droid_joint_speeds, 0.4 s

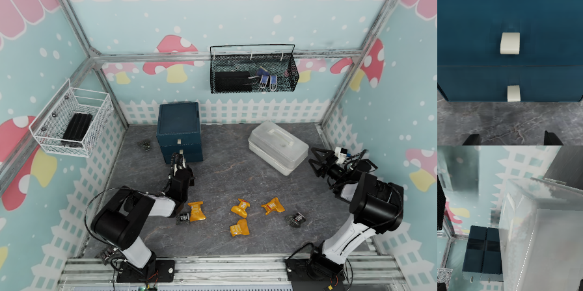R joints -31 106 41 53 -66 68, 413 -373 143, 81 58 -9, 4 -21 -98, 90. L joints -27 95 28 41 -29 -12, 391 204 79, 92 10 -38, 10 -100 -1, 45. Camera -119 45 883, 63 0 -78, -1 -100 0

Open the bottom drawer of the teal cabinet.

[0.00, 0.00, 0.00, 0.00, 0.00, 0.00, 0.02, 0.16, 0.62, 0.37, 0.24, 0.14, 0.06, 0.53]
